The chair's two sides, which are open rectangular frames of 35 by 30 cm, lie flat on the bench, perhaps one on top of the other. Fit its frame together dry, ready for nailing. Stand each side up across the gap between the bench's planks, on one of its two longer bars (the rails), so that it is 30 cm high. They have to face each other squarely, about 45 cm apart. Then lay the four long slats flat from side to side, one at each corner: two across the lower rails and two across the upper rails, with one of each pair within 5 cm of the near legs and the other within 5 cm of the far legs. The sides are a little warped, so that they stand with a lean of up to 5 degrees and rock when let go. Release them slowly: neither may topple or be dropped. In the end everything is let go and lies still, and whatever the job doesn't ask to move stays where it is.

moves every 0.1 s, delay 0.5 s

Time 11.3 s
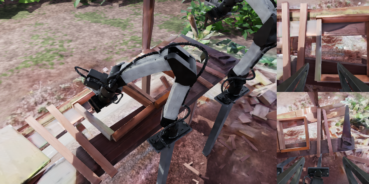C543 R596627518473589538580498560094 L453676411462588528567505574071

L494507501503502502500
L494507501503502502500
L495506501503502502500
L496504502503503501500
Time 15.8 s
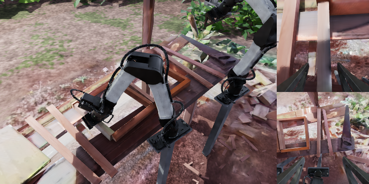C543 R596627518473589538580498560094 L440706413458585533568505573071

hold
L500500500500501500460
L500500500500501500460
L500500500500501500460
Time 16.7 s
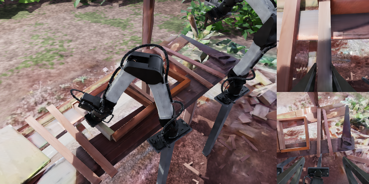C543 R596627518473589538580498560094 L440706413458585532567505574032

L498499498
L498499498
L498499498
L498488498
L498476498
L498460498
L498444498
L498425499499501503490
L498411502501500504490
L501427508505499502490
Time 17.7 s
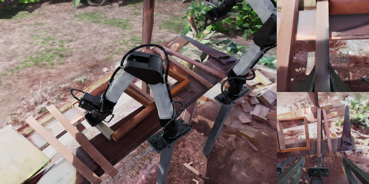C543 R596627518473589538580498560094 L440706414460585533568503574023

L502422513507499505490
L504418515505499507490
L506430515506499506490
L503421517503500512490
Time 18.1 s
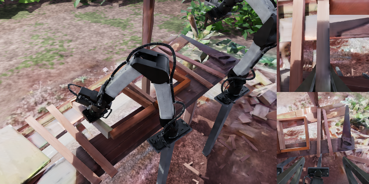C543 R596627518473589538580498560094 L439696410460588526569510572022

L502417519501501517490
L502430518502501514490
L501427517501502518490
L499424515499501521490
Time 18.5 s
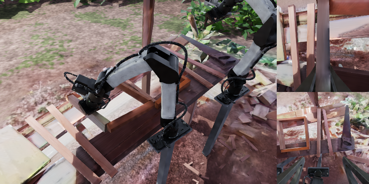C543 R596627518473589538580498560094 L438681408457588519568518571022

L499419514495501525490
L498427515500501522490
L496424514500501525490
L496423512498501527490
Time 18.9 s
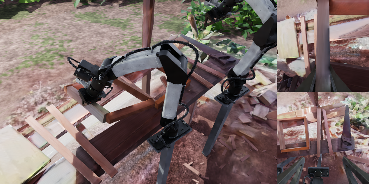C543 R596627518473589538580498560094 L439668409450586513569530566022

L496418511495501531490
L495424512500501528490
L494422512500501530490
L493420511499501532490
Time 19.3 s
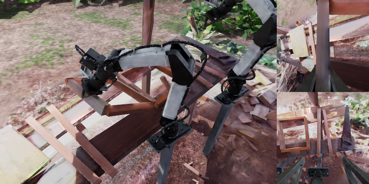C543 R596627518473589538580498560094 L440659410442581505568545558022

L492426510502500530490
L494423510501500533490
L496421510500501535490
L498419510496501538490
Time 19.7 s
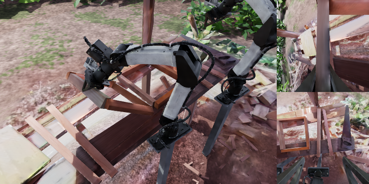C543 R596627518473589538580498560094 L441651411433574497565561546022

L498426508501500533490
L498424506501499534490
L500421506500499537490
L500426504503498534490
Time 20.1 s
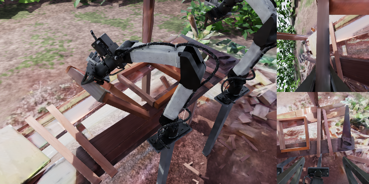C543 R596627518473589538580498560094 L441643413424564493559574534022

L504422505503499536490
L502426502508498532490
L505424503505498535490
L505427502509498531490
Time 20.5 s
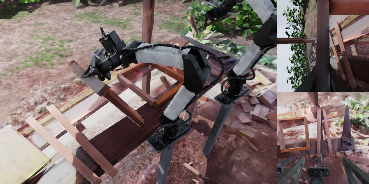C543 R596627518473589538580498560094 L442637415415552490549585518022

L509425503506498535490
L513428504504498537490
L518431506501497540490
L521440507503495538490
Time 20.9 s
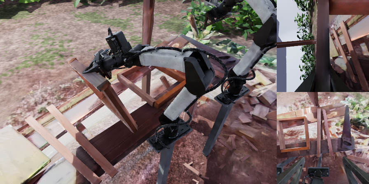C543 R596627518473589538580498560094 L442634418409540489539592505022

L521449503505492534490
L520454498508491529490
L515459494511491524490
L512463492513492520490
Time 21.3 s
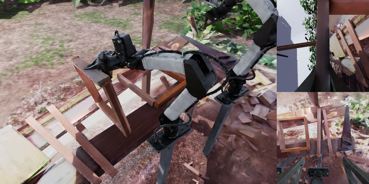C543 R596627518473589538580498560094 L443632420405528489529595494022

L510466492514494517490
L509469494515495515490
L509471497514497514490
L508473499514498513490
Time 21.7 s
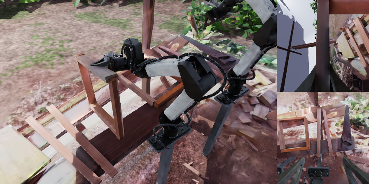C543 R596627518473589538580498560094 L448632426401507489509598481022

L508475499514499513490
L508478500514500512490
L507477500513500511490
L506476501512501510490
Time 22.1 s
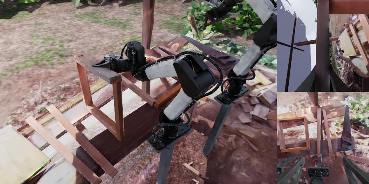C543 R596627518473589538580498560094 L449632424401502484505598480022

L505475502512502510490
L505475502512502510490
L505475502512502510490
L505475502512502510490
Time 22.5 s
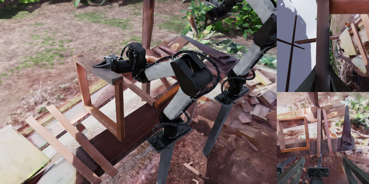C543 R596627518473589538580498560094 L450633424402499480502598481022

L505475501512502509490
L504476500511502509490
L503478499510501508490
L503480498509501507490
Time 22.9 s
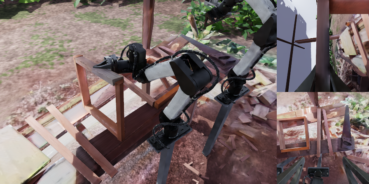C543 R596627518473589538580498560094 L450633424402498480502598482022

L503483499508501506490
L502486499506501504490
L501490499504501503490
L500494500503501502490
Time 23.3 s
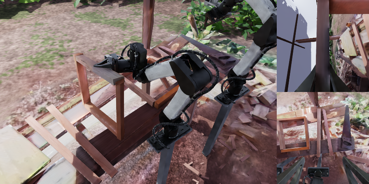C543 R596627518473589538580498560094 L451632424402496480499599484022

L499497501
L499499502
L499499502
L499499502
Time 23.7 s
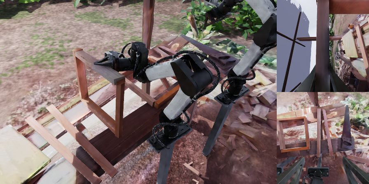C543 R596627518473589538580498560094 L452628424402493480495599489022

L499499502
L499499502
L499499502
L499499502
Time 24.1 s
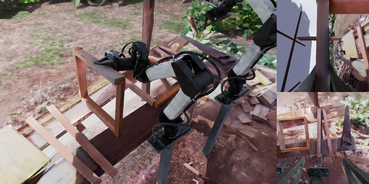C543 R596627518473589538580498560094 L452627424402492480494599491022

L499499502
L499499502
L500508503499500500490
L501515504499499501490
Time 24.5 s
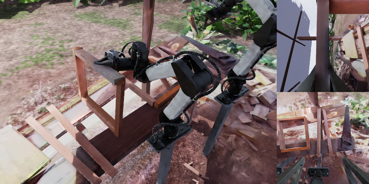C543 R596627518473589538580498560094 L452627424402492480494599492022

L501516503
L502524503497498500490
L504528499495497499490
L504528497494497498490
L504527495494496497490
L503524494495496497490
L503522494495497497490
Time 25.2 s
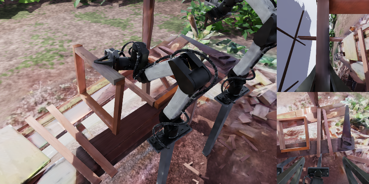C543 R596627518473589538580498560094 L451627426402489481490599496022

L503524495494498496490
L503526495494498495490
L502525496493498495490
L502527497493498495490
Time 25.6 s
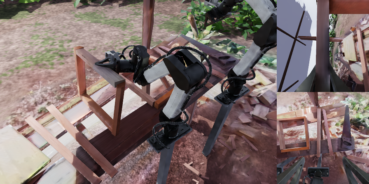C543 R596627518473589538580498560094 L452630427403488481489599495022

L502529496493498495490
L502527496494498495490
L503524495494498495490
L503520495494498496490
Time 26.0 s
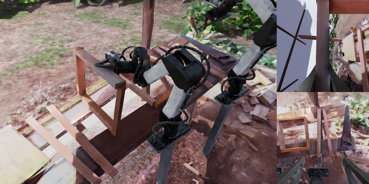C543 R596627518473589538580498560094 L452631426403487480488599497022

L503519495494498496490
L503520495494498496490
L502521496493498495490
L502519497493498495490
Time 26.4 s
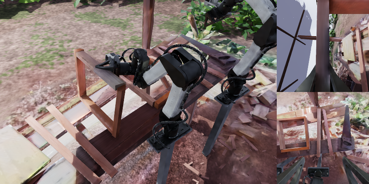C543 R596627518473589538580498560094 L452634426403488480488599496022

L501513498495498496490
L501506498497499498490
L500506498497499498490
L500506498497499498490
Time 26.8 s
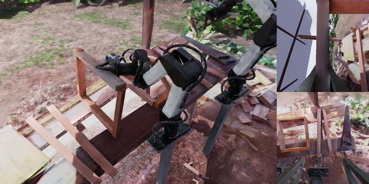C543 R596627518473589538580498560094 L452634426403487480487599497022

L500506498497499498490
L500506499497499498490
L500506499498499498490
L499506499498499498490
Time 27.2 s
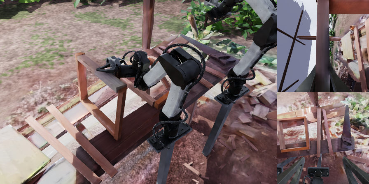C543 R596627518473589538580498560094 L452637425403489480490599493022

L499506499498499498490
L499505499498499498490
L500505500498499498490
L500505500498499498490
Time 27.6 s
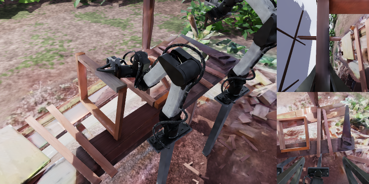C543 R596627518473589538580498560094 L453637425403488480489599493022

L499505500498499498490
L499505500498499498490
L499505500
L499505500
L499505500
L499504499
L499504499
L499504499
L499504499
L499504499
L499504499
L499504499498499498529
L500504499498499498529
L500503499499500499524
L500497502
L500494503502503503500
L500494503502503503500
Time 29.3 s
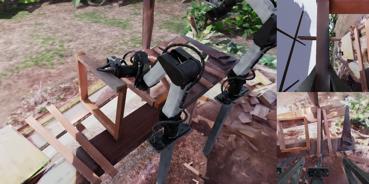C543 R596627518473589538580498560094 L453637426403488480489599493022

L500494503502503503500
L500495503502503503500
L501495503502503502500
L501496502502502502500
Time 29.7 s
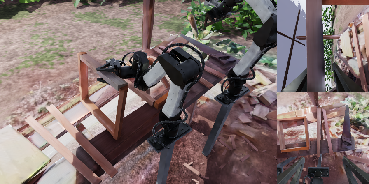C543 R596627518473589538580498560094 L453640425403491477494599489050

L500497502
L501497501
hold
hold
hold
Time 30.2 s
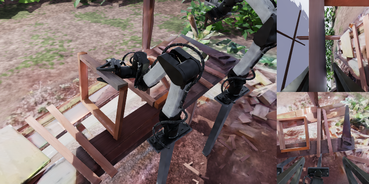C543 R596627518473589538580498560094 L453639425403490478492599490050

hold
L508500508500500500520
L516499516500500500520
L525501525501500499511
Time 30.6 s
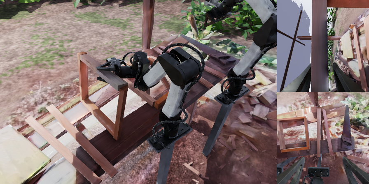C543 R596627518473589538580498560094 L453639425403490479491599491050

L529504528501498497500
L524504521501496497500
L521504521504496496500
L519505522508497495500
L515505519508497495500
